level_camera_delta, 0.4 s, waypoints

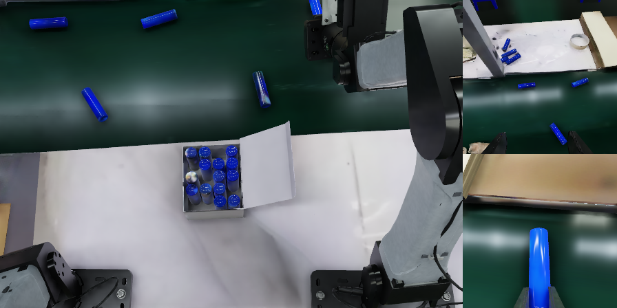R 150 683 480, -12 66 74, 99 0 16, 17. L -298 398 306, 1 58 81, 100 1 -2, 53. Camera 685, -2 94 33, 100 2 0

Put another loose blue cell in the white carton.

R473419490501502504492 L544562561497538501485
